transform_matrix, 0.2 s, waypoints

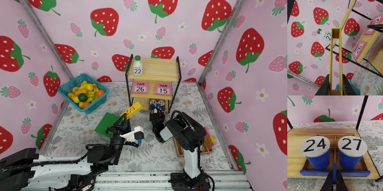R 420 -157 50, 96 -9 -28, -10 -100 0, 4. L 227 23 297, 95 -25 18, 6 -43 -90, 17. Camera -52 -59 791, 63 0 -77, -1 -100 0
right matrix: 0.277 -0.098 0.956 0.420 -0.028 -0.995 -0.094 -0.157 0.961 -0.001 -0.278 0.050; gripper: 0.004
left matrix: -0.306 0.058 0.950 0.227 -0.867 -0.429 -0.253 0.023 0.393 -0.901 0.182 0.297; gripper: 0.017

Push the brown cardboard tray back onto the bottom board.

right matrix: 0.271 -0.123 0.955 0.420 -0.039 -0.992 -0.116 -0.158 0.962 -0.006 -0.274 0.052; gripper: 0.026
left matrix: -0.299 0.059 0.952 0.227 -0.868 -0.431 -0.246 0.023 0.396 -0.900 0.180 0.297; gripper: 0.000
